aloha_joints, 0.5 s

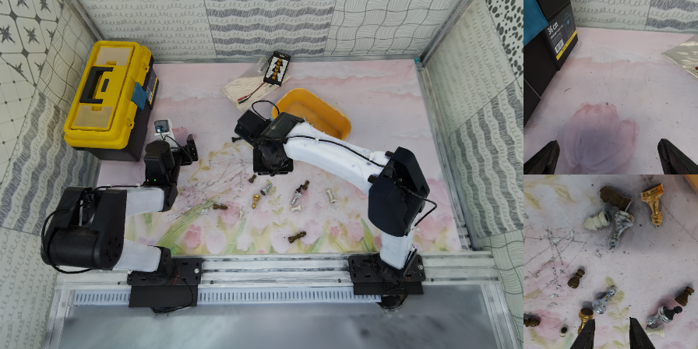R joints 50 114 95 -64 4 50, 268 5 97, 11 4 -99, 1 -100 -4, 28. L joints -6 89 21 43 -11 -3, 378 293 76, 89 7 -44, 8 -100 0, 84. Camera -36 24 838, 36 1 -93, -1 -100 -2
[-0.109, 1.560, 0.358, 0.752, -0.185, -0.057, 1.00, 0.881, 1.998, 1.655, -1.109, 0.076, 0.866, 0.33]

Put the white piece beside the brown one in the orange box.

[-0.109, 1.560, 0.358, 0.752, -0.185, -0.057, 1.00, 1.041, 2.076, 1.757, -1.202, 0.073, 1.190, 0.34]
